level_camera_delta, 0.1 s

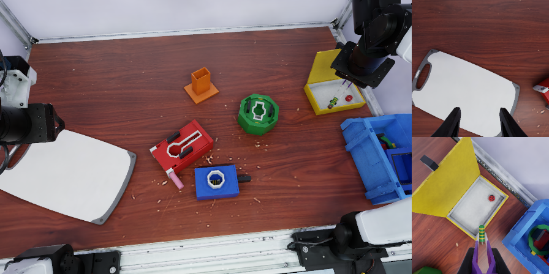R 364 455 394, 35 87 35, 76 -5 -64, 18. L -319 420 233, -4 88 47, 100 -1 9, 47. Camera 617, 0 90 44, 100 0 0

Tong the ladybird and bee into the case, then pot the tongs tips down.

R500508527504497502495 L500500500500500500501
